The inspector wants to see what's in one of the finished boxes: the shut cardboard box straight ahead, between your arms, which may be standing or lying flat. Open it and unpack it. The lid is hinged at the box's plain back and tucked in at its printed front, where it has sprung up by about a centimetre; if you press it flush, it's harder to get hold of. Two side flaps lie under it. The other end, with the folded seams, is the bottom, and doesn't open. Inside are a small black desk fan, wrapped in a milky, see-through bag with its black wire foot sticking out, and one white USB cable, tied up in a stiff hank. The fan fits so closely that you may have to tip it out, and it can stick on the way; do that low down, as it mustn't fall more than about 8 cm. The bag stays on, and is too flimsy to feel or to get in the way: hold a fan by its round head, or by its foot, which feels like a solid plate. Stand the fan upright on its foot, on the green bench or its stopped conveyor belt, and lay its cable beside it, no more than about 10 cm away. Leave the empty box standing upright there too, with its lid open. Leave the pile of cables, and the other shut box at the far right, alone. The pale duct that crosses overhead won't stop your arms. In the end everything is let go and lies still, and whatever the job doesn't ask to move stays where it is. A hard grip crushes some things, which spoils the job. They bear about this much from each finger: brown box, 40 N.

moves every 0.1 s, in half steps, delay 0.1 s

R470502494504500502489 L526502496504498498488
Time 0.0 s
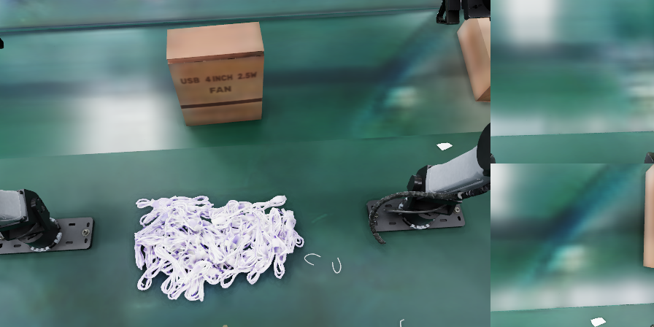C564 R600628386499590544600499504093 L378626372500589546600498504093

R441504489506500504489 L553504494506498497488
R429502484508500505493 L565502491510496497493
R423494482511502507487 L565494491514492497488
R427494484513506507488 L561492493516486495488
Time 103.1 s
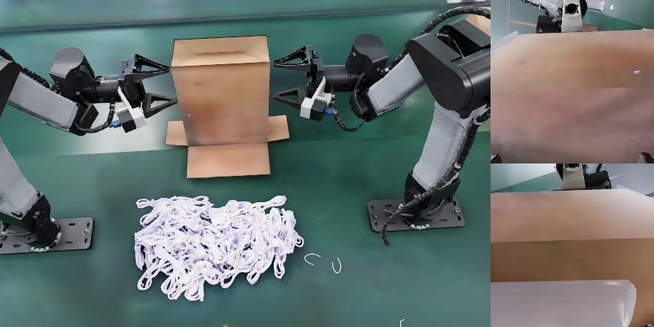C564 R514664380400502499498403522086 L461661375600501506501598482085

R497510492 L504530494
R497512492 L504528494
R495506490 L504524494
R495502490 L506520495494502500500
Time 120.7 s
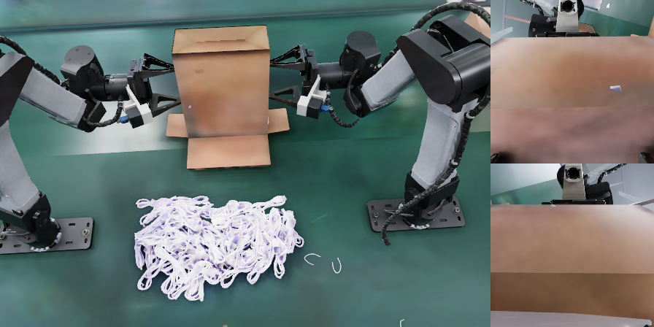C564 R512664381400502495497403523086 L464664378600502505499597476085

R481440482504494502500 L519444484508506499500
R481444482504494502500 L519446484508506499500
R481448482506494502500 L519450486510508499500
R481450482506492502500 L519452486510508497500
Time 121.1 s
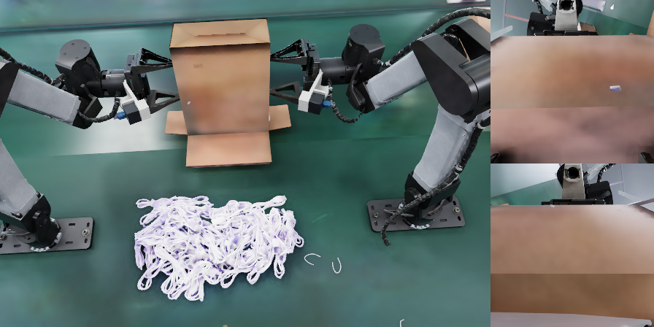C564 R512660381400503495496403524086 L464659377600503506499597474085

R495472492508496505500 L505474492510506497500
R506492499507498507500 L494490498512504495500
R514504503509498507500 L486502501512502495500
R518510505507500507500 L482510504510500495500
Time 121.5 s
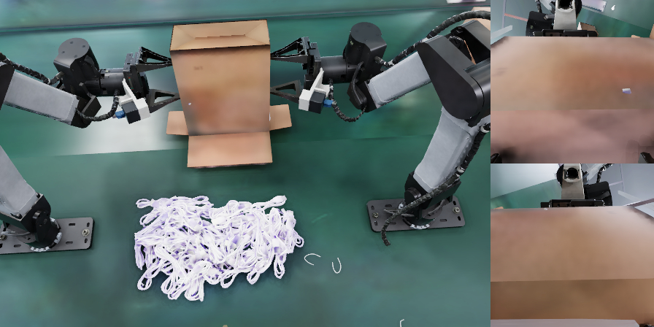C564 R512658380400502495497403523086 L464658377600502506499597476085

R512518505 L486522503506502497500
R506514504 L490520505
R503514506 L494516503
R503512506 L496514502
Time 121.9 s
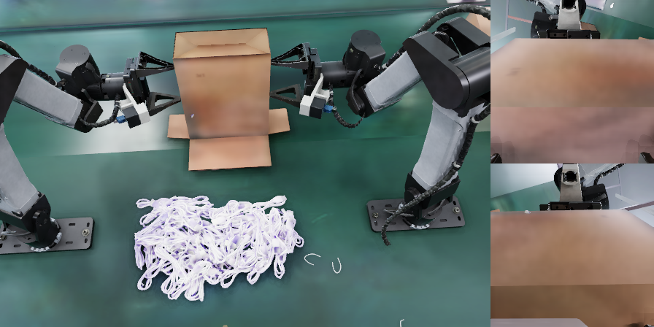C564 R512662380400501494498402521086 L463662377600501506501597477085

R503510506 L496512502
R503510506 L496514504
R501510506 L498512504
R500508506 L500510504
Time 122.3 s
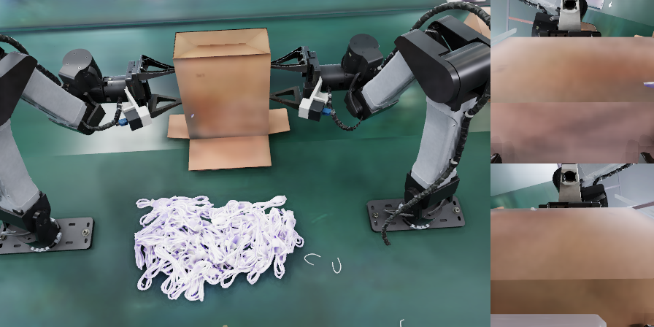C564 R512665380400500494499402520086 L463665378600500506501598478085

R500504506 L500504504
R500498506
R501494508 L500498502
R501494508 L500496502
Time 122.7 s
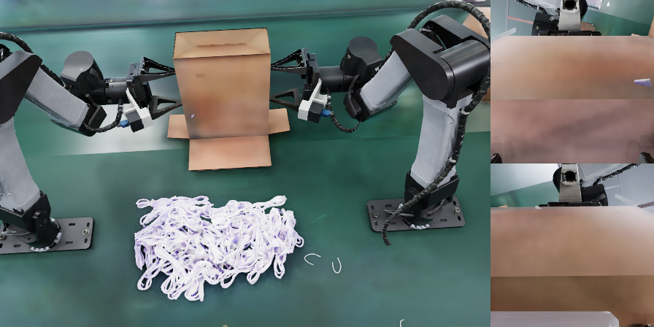C564 R512666381400500494499402520086 L463666378600500506501598478085

R501494508 L498498502
R501496508 L500496504
R501496506 L498498504
R500496506
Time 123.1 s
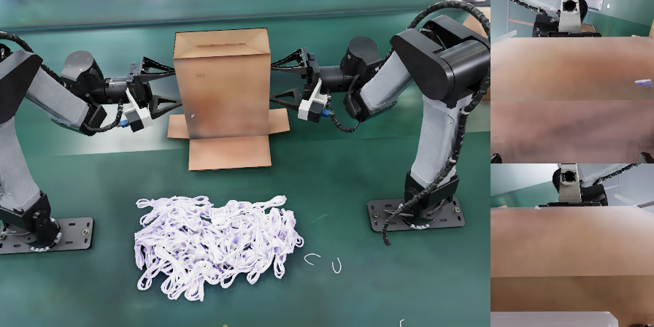C564 R512666381400500494499402521086 L463666378600500505501598479085

R500496506
R500496504
hold
hold
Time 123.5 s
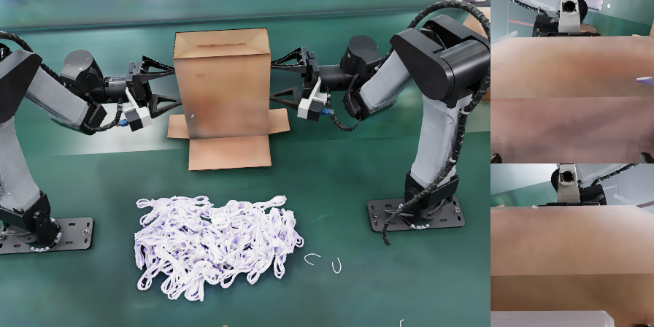C564 R512666381400500494499402520086 L463666378600500505501598479085

hold
R495498508 L503498506
R493496513 L505496512
R491498513 L505496514
R490502505496498496500 L509500507
R486506497496496496500 L512506499496502504500
R486506495496498496500 L512506495496502504500
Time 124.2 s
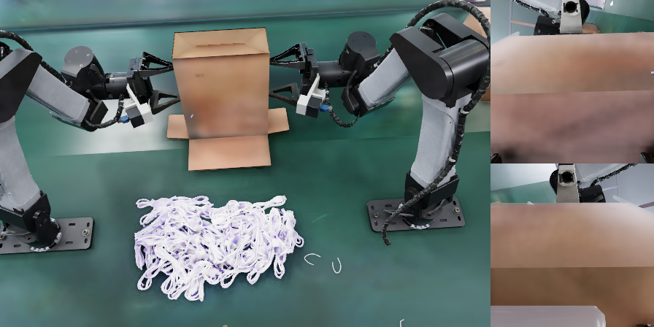C564 R511665383400500494499402520086 L464665380600499505502598481085

R487502491498496496500 L517504491
R483502487 L519504490498504504500
R483502485 L519504488
R483502485 L519502488498506504500
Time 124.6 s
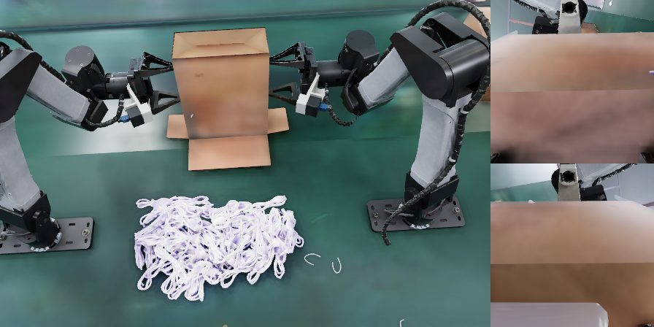C564 R511665383400500494499402520086 L464665380600500505501598480085

R483502485498494498500 L519502488498506504500
R483502485498494498500 L519502488498504504500
R483502485498494498500 L519502488496504502500
R483502485498494498500 L519502488496504502500
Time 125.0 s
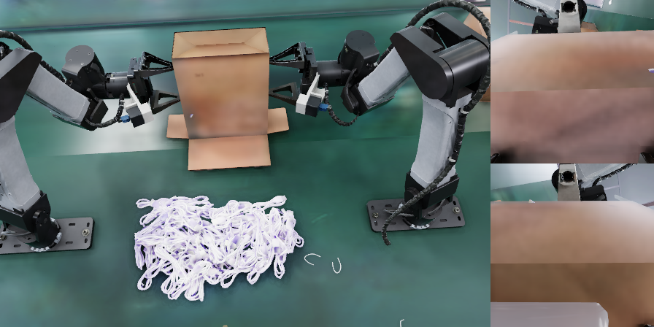C564 R511665383400500494499402520086 L464665380600500505501598481085

R483502485498494498500 L519502486496506502500
R483502485498496498500 L519502486496506502500
R483502485498496498500 L519502486496506502500
R483502485498494498500 L519502488496504502500
R483502485498494498500 L519502488496504502500
R483502485498494498500 L519502488496504502500
R483502485498494498500 L519502488496504502500
R483502485498494498500 L519502486496506502500
R483490483 L517492483496504502500
R486480479 L518480479496504502500
R487472469 L519474469496504502500
R486466457 L518466457496506502500
R487468445 L521466446500506500500
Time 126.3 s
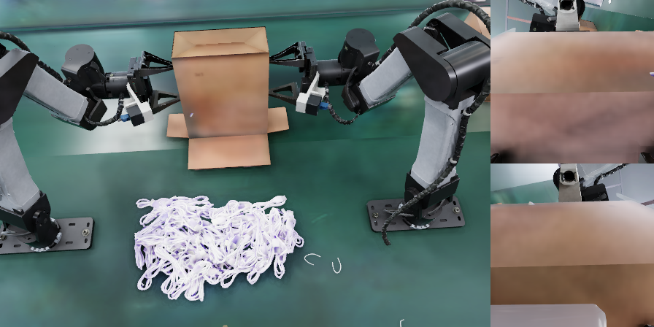C564 R511664383400501494498403522086 L463664380600501506500598479085

R487474439 L521470442502506500500
R489482437 L521478440502506500500
R487486437 L521480440502506500500
R487482441504494500500 L521478442504506498500
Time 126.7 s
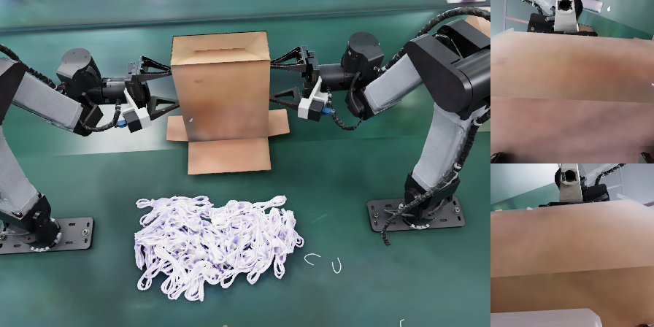C564 R511662377400502494497403523086 L464662374600502506499597476085

R487478445506494502500 L520474447506506499500
R486470455506494502500 L521464460508506497500
R485466463506494502500 L521458468508506497500
R484460473506494502500 L520452478508506497500
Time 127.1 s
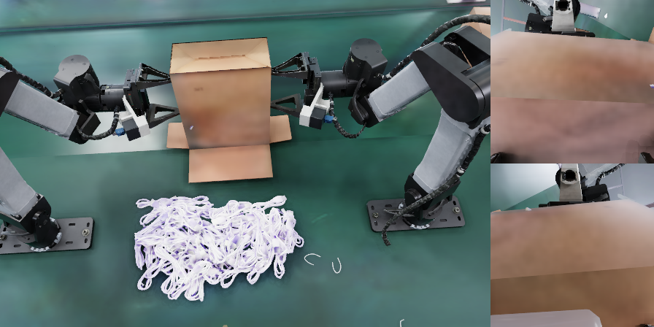C564 R512660373400502494497403523086 L464661369600503505499597475085

R486460479504494500500 L519450484508506497500
R485458485504494500500 L519450488506506499500
R485456489504494502500 L519446494508506497500
R483456493506494502500 L518446496510506497500
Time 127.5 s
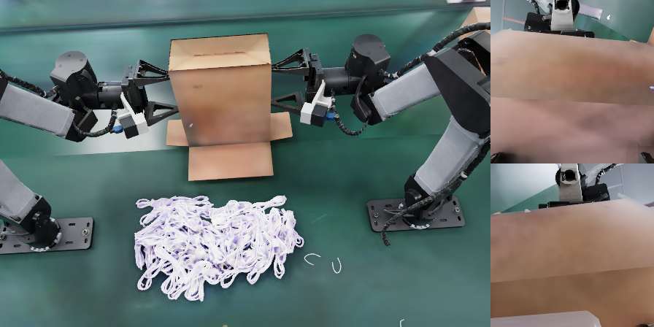C564 R512657372400502495497403524086 L464658369600503505498597475085

R483460493506494502500 L518450496510506497500
R483474489506494502500 L519464492508506497500
R483484487506492502500 L519474488510506497500
R483490485506492502500 L519480486510508497500
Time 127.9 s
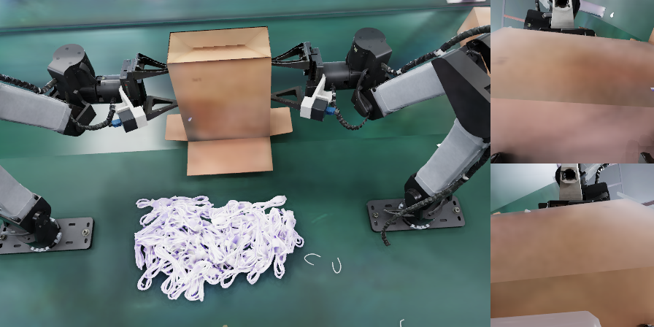C564 R512655374400502495497403524086 L464656370600503506498597474085

R483490485506492502500 L519480486510508495500
R483490485508492503500 L519480486510508495500
R483488485508492503500 L519478486510508495500
R483488485508492503500 L519476484510508497500
R483486485508492503500 L519476484510508497500
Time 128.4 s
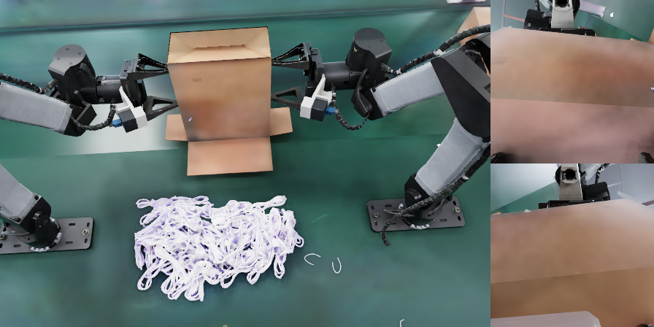C564 R512655374400502495497403524086 L464656371600503506499597474085

R483486485508492503500 L519476484510508497500
R483486485508492503500 L519476484510508497500
R483488485508492503500 L519476484512508495500
R483486485508492503500 L519476484512508495500
R483486485508492503500 L519476484512508495500
R483486485508492503500 L519476484510508497500
R483488485508492503500 L519476484510508497500
R483486485508492503500 L519476484510508497500
R482506503494492501500 L518496501498506496500
R480526520480492500500 L516516519484506495500
R479534534468494499500 L517524538472508496500
R481526537464492499500 L517516542468508495500
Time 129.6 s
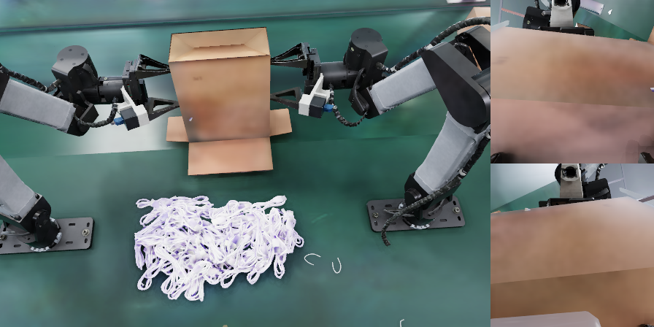C564 R511662379400504497495406535086 L463663375600505508498593463085

R479502532466490501500 L519490538471510492500
R477492530464488501500 L517484534466512493500
R480494526460488501500 L518490530462512495500
R480500524456486498500 L518494530460512495500
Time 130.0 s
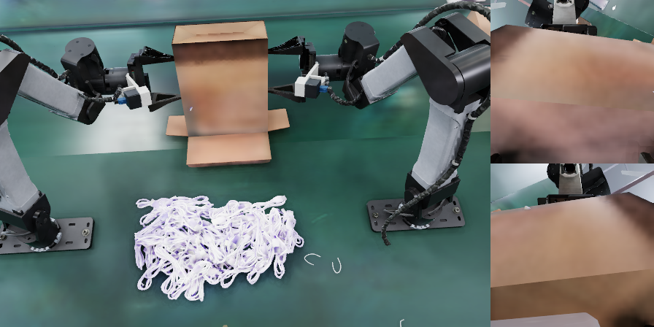C564 R511663388400503497496415552086 L463664385600503508501585447085

R480504524454486498500 L518500528456512496500
R480508524452486496500 L518504528454512498500
R480512522450486496500 L518508528454512498500
R480516520450486494500 L518510526452512498500
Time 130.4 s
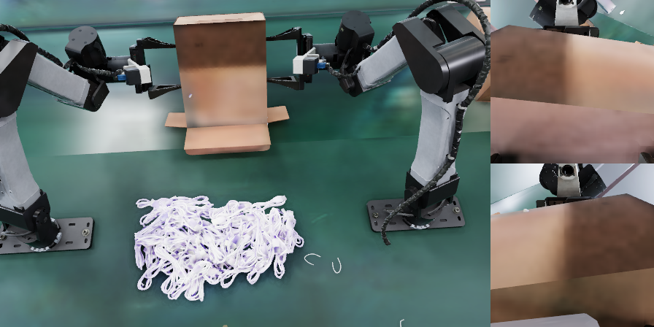C564 R510665396400502496496426567086 L463665392600503507503573432085

R480520520450488494500 L518516524452512498500
R479524516448488494500 L518518522450510500500
R479526516448490494500 L520522522450510502500
R479528514449490492500 L520526520450510502500
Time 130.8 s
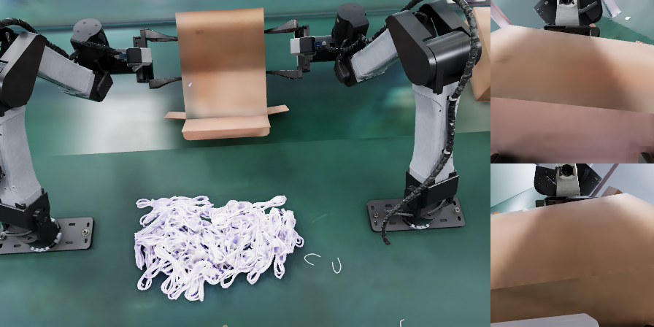C564 R510668404400503496495443582086 L462668400600503507504556417085

R479532510451490488500 L519530516451508506500
R479536508451490484500 L519532512451508508500
R478538504451490482500 L519534510451508512500
R480542504451492482500 L521540510453508514500
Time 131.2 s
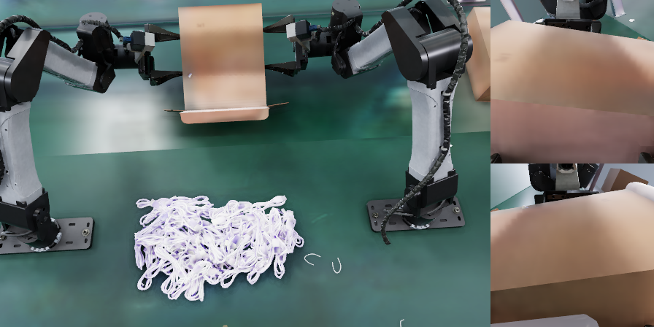C564 R509672410400507497495464593086 L462672407599507507505535407085

R478546500453492480500 L522544506453508516500
R478548498454492478500 L522546504455506516500
R479550492457492480500 L520548498459506515500
R479550488461492483500 L521550494463508513500
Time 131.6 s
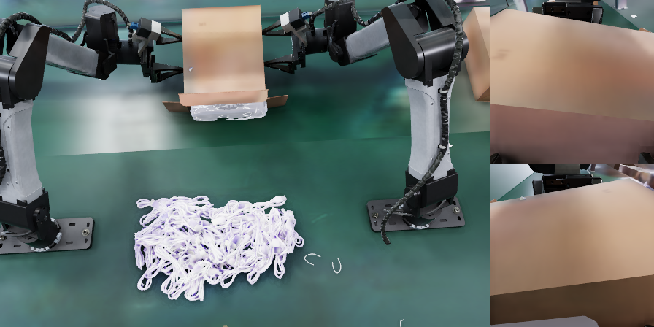C564 R509678416401516497495487599086 L462678412599515507505512401085

R481550484465492489500 L521550492467508509500
R481546486469492491500 L521546492471506506500
R481528484480492496500 L521526490482506503500
R481512482488492499500 L521510488490506501500
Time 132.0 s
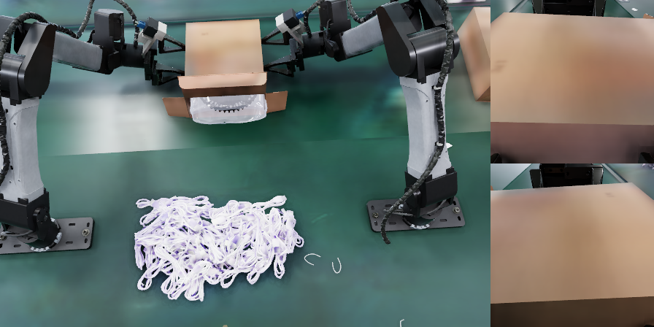C564 R509686417402521494495504600086 L461685414598521504505495400085

R494508481492494499500 L509506487494504501500
R501508486494494500500 L499504490
R509506487494496500500 L493504491
R509504489496496500500 L495502492
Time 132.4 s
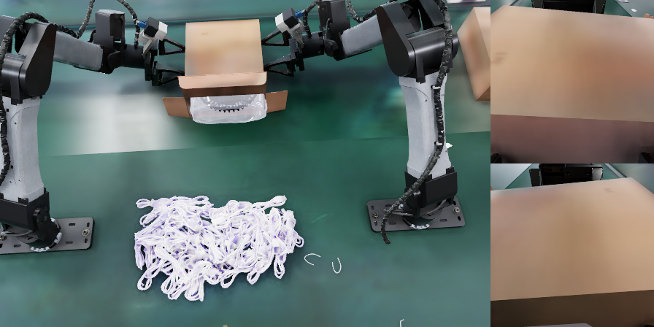C564 R509686417403521493495507600086 L461686413598521503505491401085

R511502489 L493498493502502498500
R513500491 L486494497
R519498494498496502500 L482492497
R519496494 L482492495
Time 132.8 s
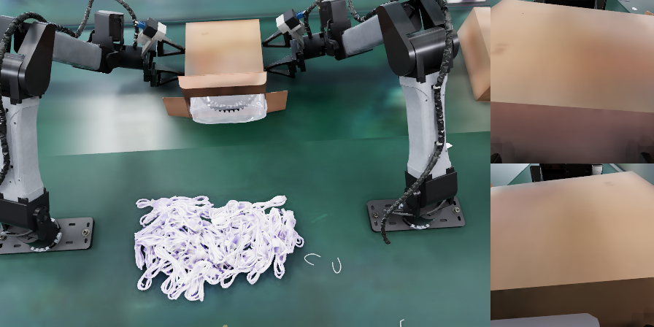C564 R511687417403522493495509600086 L460687414598522504506490401085

R517494493500498502500 L483492493504502498500
R511492491 L491492489
R505492488 L495492488
R503492486502494504500 L499492486504506498500
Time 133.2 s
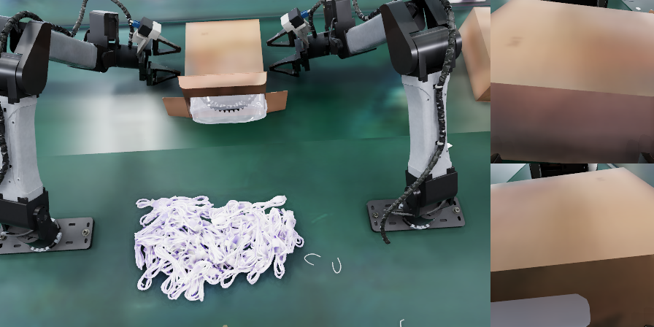C564 R513688418403522495497509600086 L457687415597522505508490401085

R501492484502494504500 L501492486502506498500
R501492484502494504500 L501490486502504498500
R501492486502494502500 L501490488504504496500
R501492488 L501490488504504498500
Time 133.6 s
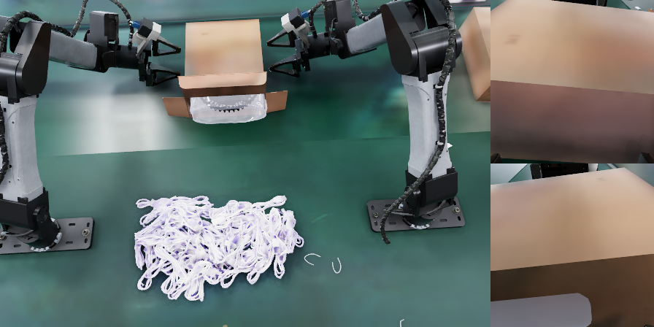C564 R513688418403522494496509599086 L457688414597522505507489401085

R501492490 L500484494506504499500
R500492494 L502482500506502499500
R500492496 L502484500
R500490500 L502484502
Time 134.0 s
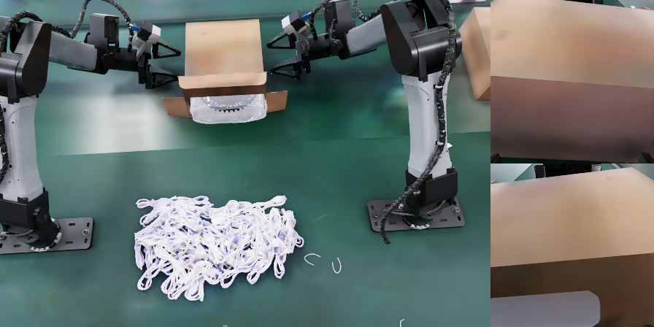C564 R513688416403522492494509599086 L457688413598522503505490401085

R500490500 L502490502
R500492500 L502496500
L500500500
hold
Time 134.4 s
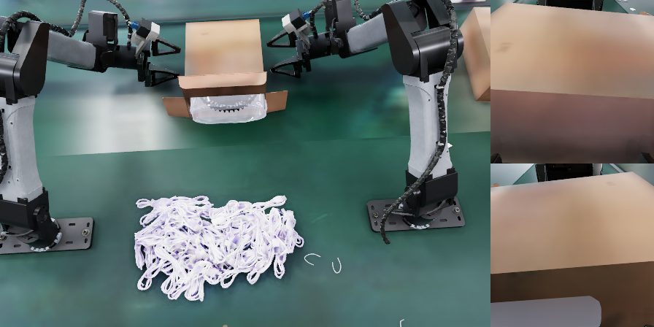C564 R513687416403521492494508599086 L457686413598521503505492400085

hold
hold
R525488494506502497481
R551474486513504493481
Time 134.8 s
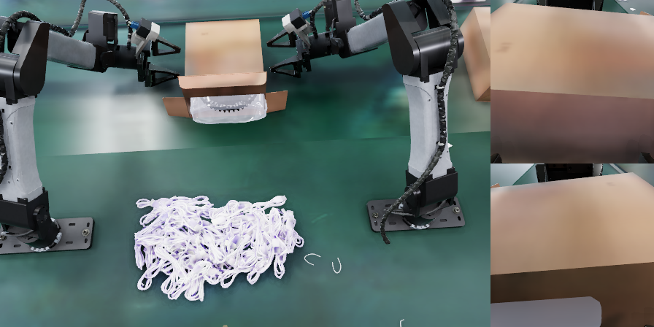C564 R514687416403521492494508599082 L457686413598521503505492400085

R568464484519506492490
R570458474529508488484
R564466459533508485484
R550482456528506482491
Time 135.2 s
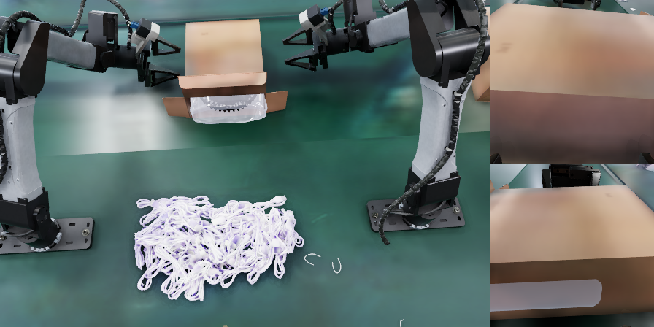C564 R524679413403524498497498600057 L457686413598521503505492400085

R536488451532508481490
R531492444536510477490
R522500452530510480495
R520490457536510481490
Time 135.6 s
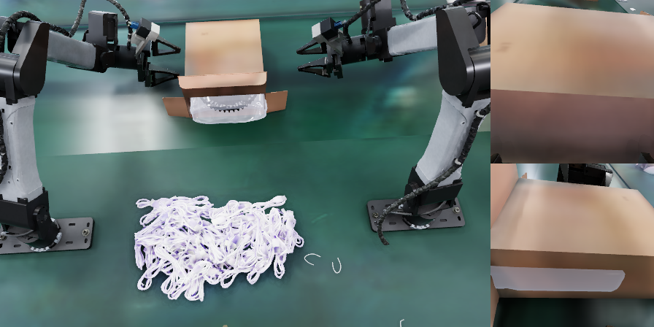C564 R530674401405531504499484599043 L457686413598521503505492400085

R517488459542512479490
R517496463534512481495
R511488461540512479491
R509486459544512478491
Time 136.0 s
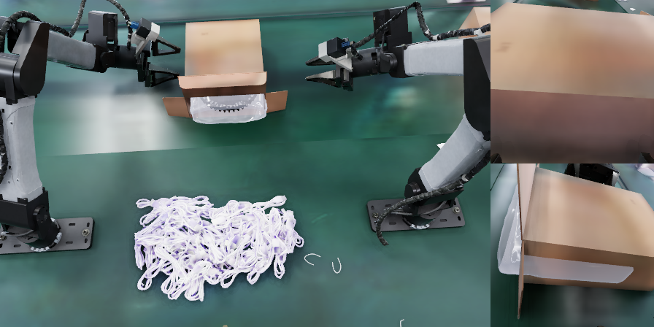C564 R534671392408537514502468595032 L457686413598521503505492400085

R509496469534512483495
R498496474536512481493
R488504477540516479493
R471514465544518476491
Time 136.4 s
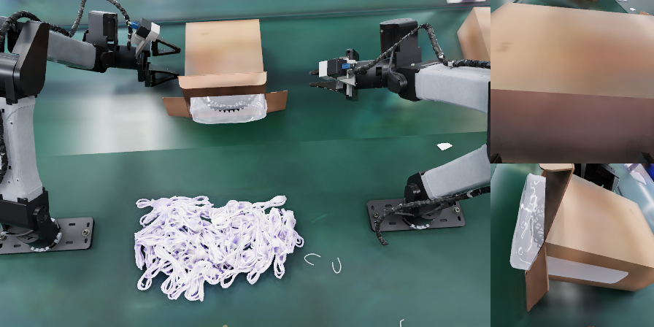C564 R534668383412541524501451587021 L457686413598521503505492401085

R460510473550520476495
R450510492554524476494
R448512504554530478500
R447510508556532481500
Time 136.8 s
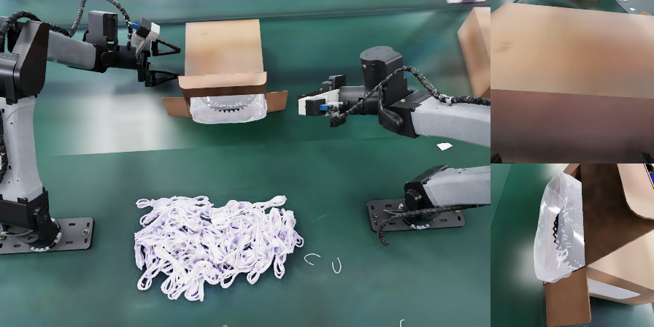C564 R526672371417545532493433574012 L457686413598521503505492401085

R447504510558534483500
R443502515559536485500
R438500517559536485500
R461490529547534494500
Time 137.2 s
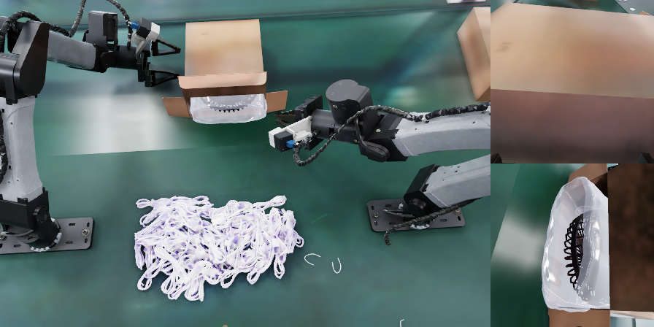C564 R515677364424546545485419557011 L457686413598521503505492401085

R457482539544532500490
R438472543542530505490
R437472537536524505500
R425472532534518507500
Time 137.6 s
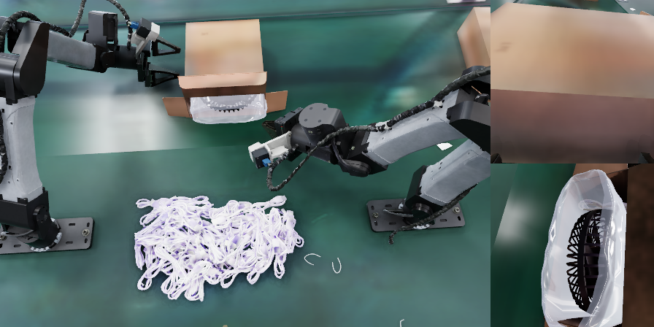C564 R508682364432544558480412544000 L457686413598521503505492401085

R423470536531518509500
R435478531525516508500
R438484525523514508500
R444486523521514508500
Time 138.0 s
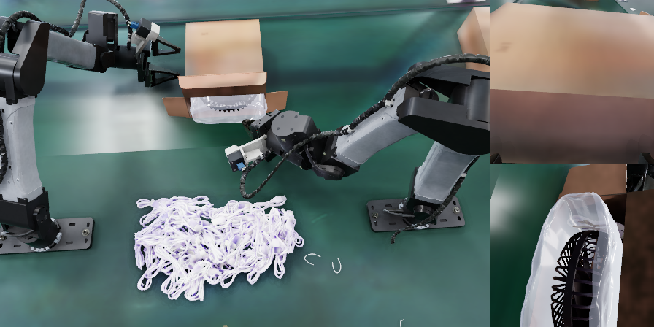C564 R497683367435538565480408534000 L457686413598521503505492401085

R438490523522514506500
R454488518517512507500
R462486517515512507500
R466488517513512507500
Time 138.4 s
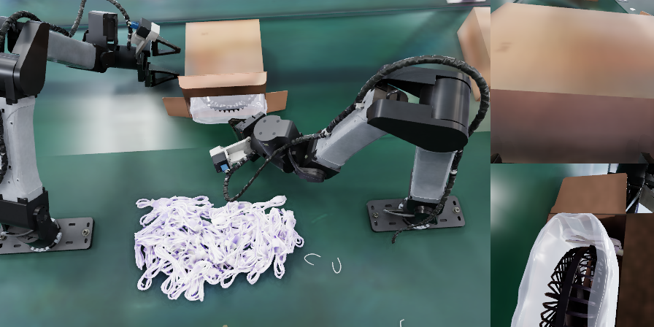C564 R490684368436535568479406529000 L457686413598521503505492401085

R463492515513510507500
R467494513512510505500
R473494512512510505500
R473494512511510507500
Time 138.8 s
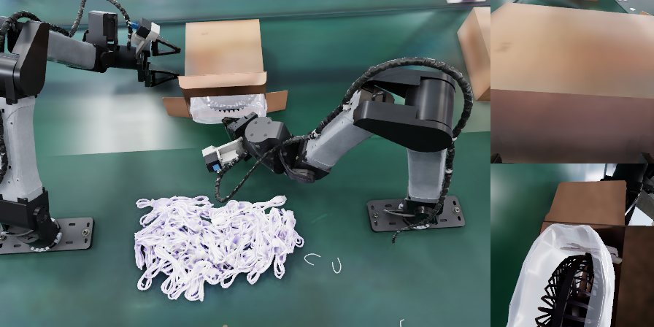C564 R486684369437533570479406525000 L457686413598521503505492401085

R473496510509510507500
R473498510510508505500
R477494510509508507500
R483494509507508507500
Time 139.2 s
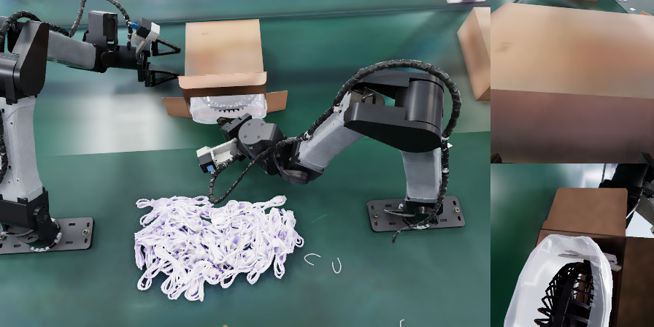C564 R483685369438532572478405523000 L457686413598521503505492401085

R489494507505508506500
R489494507505508506500
R489494507505508506500
R489494507505508506500
